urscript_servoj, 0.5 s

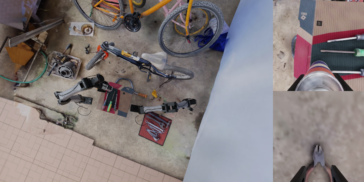R joints -71 148 114 -44 13 46, 132 -840 51, -15 -25 -96, -87 49 1, 44. L joints -54 89 94 -69 23 34, 162 6 374, -7 -54 -84, -100 7 4, 50. Camera 99 -269 1445, 8 1 -100, 17 -99 1
servoj([-1.2462, 2.5799, 1.9813, -0.7616, 0.2275, 0.7963]) # right
rq_move(133) # right
servoj([-0.9368, 1.5579, 1.6491, -1.2099, 0.3938, 0.5988]) # left
rq_move(118) # left

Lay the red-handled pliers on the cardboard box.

servoj([-1.2536, 2.6330, 1.9389, -0.6440, 0.2277, 0.7904]) # right
servoj([-0.9367, 1.4827, 1.4542, -1.0277, 0.4057, 0.5925]) # left
rq_move(234) # left
